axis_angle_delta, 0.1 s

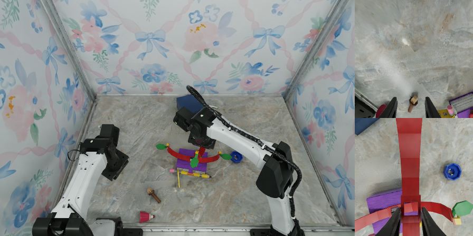R 330 -40 153, 34 -21 -92, -36 -93 8, 28. L 218 300 124, 16 -1 -99, 85 -51 14, 37. Camera -119 70 881, 62 0 -78, 0 -100 0

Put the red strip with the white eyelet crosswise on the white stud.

right position: -2.5 3.8 2.5; rotation: 0.39 -0.16 0.91 10.4; gripper: 2.3
left position: 0.0 0.0 0.0; rotation: 0.04 -0.97 0.24 0.1; gripper: 3.8
